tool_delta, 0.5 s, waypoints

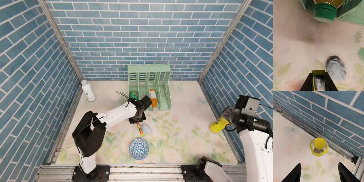R 524 549 279, 57 70 42, 60 0 -80, 64. L 8 716 338, 0 98 19, 96 -5 27, 22. Camera 800, 1 77 64, 100 -1 0

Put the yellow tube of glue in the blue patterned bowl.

R500500500500500500501 L359471470504446500479
